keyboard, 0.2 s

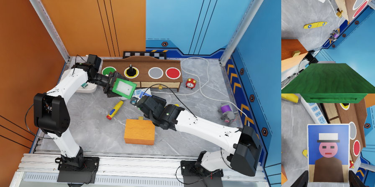R 48 705 393, -7 66 75, 38 -67 63, 63. L -99 691 478, 88 47 -7, 40 -67 62, 85. Camera 905, -1 84 54, 100 2 0

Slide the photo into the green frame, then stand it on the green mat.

R> x42 L> r1 x42
